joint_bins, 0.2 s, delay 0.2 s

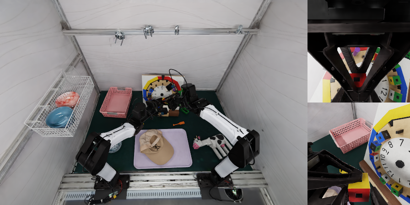R joints 33 93 85 -23 -22 -9, 388 -14 288, 49 72 -48, 80 -60 -9, 34. L joints -32 90 53 37 12 63, 390 7 282, 71 -71 -1, -36 -34 -87, 26. Camera -121 64 881, 64 -1 -77, -2 -100 0

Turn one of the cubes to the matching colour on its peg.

128 128 127 129 128 128 99 128 128 128 128 128 128 42
